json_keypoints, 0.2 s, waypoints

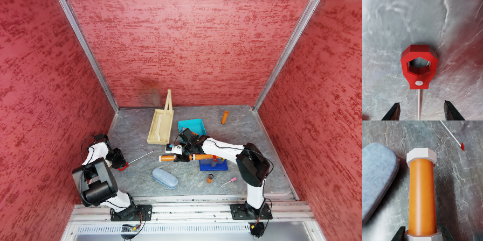R 268 84 84, -1 62 -78, 100 2 0, 36. L 258 399 56, 16 -18 -97, 83 55 3, 47. Camera -116 51 888, 64 0 -77, -1 -100 0
{"right": {"points": [269.3, 9.3, 178.1, 240.1, 83.5, 84.1, 296.1, 84.4, 84.2]}, "left": {"points": [238.5, 420.5, 173.0, 285.5, 417.8, 57.6, 229.5, 380.5, 55.3]}}

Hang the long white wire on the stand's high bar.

{"right": {"points": [269.3, 9.7, 178.4, 257.7, 83.8, 84.1, 277.7, 84.2, 84.1]}, "left": {"points": [247.4, 415.9, 146.8, 294.1, 412.9, 31.1, 236.1, 376.9, 28.8]}}
